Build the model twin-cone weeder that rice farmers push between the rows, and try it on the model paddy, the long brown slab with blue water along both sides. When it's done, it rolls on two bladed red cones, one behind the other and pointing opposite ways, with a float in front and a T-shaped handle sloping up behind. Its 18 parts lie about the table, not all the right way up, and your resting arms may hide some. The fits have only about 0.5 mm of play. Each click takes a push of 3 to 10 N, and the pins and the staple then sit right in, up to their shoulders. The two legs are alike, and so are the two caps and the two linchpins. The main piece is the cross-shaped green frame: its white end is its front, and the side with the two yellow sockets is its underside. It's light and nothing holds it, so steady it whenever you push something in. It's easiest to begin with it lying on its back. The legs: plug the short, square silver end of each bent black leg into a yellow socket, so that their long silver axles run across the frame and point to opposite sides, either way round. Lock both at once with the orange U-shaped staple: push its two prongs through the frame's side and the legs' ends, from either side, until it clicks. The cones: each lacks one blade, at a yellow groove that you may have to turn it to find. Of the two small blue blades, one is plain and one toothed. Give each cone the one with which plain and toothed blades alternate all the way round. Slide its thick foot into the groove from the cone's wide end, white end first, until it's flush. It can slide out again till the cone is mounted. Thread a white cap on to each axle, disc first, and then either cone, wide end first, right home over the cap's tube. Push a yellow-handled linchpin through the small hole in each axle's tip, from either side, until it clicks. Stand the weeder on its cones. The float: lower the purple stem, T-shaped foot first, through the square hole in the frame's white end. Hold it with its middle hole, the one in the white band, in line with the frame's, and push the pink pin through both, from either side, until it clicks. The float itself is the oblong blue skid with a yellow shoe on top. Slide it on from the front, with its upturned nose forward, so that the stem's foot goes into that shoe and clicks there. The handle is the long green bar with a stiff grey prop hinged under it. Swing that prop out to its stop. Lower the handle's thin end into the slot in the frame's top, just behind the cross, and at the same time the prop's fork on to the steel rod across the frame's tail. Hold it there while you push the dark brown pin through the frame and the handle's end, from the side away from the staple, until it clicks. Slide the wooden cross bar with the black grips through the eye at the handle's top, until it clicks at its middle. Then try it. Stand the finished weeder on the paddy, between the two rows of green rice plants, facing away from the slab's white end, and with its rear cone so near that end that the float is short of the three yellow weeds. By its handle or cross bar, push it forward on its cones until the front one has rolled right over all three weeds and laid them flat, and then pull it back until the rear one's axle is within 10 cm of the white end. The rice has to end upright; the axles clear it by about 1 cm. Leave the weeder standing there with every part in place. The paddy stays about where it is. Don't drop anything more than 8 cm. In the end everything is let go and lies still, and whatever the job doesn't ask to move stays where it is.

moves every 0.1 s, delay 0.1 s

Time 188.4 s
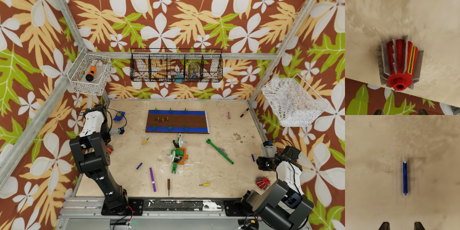C551 R624706332502587549600501495023 L401698352477597488544500410034

R501498502 L496511500
R501498502 L496512500
R501498502 L496512499
R501498501 L497512499
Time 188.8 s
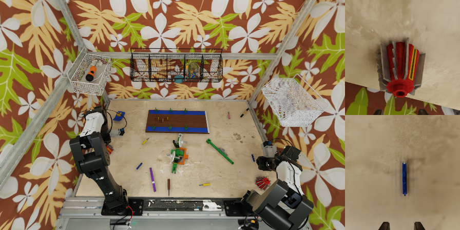C551 R624706332502587549600500495023 L400700352477597489544500410034

R501498501 L497513499
R500498502 L497511499
R500498502 L497511499
R500499502 L496511499
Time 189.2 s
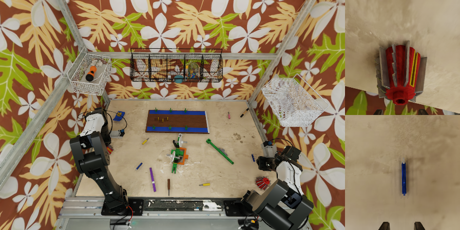C551 R624705332503587549600500494023 L400702352477597489544501410034

R500498502 L497510498
R500498502 L497511498
R500499502 L497512498
R500499502 L498510498
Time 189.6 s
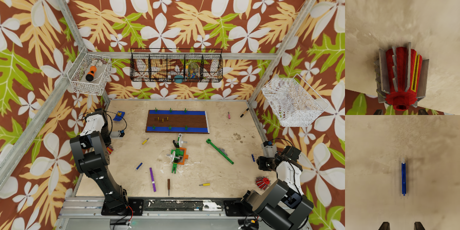C551 R624705332503587549600500494023 L400704352477597489544501410034

R500498502 L498511498
R500499502 L498511499
R500499501 L498512499
R500499501 L498513499
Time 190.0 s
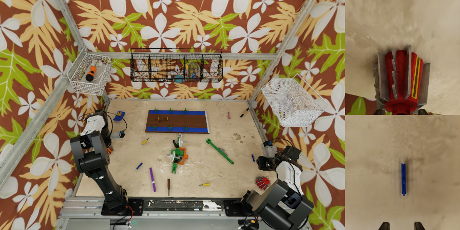C551 R624705332503587549600500494023 L399706352477597489544501410034

R500499501 L498510499
R500499502 L498509498
R499499501 L500500500
R499499501
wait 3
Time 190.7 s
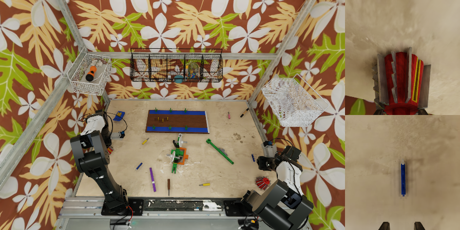C551 R625705332503587550600499494023 L399706352477597489544500410034

hold
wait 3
R498502500
R499504501
R500507502
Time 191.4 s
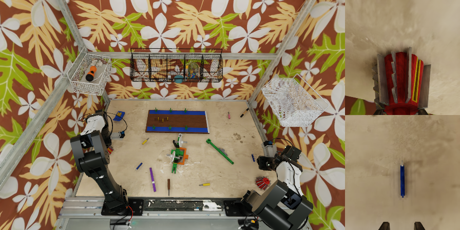C551 R625705332504586551600499494023 L399706352477597489544500410034

R500509503
R500510502
R500512503
R499512504
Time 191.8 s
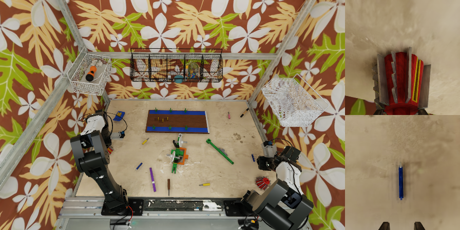C551 R625706333504586551600499494023 L399706352477597489544500410034

R499513504
R499511504
R500511504
R500511504
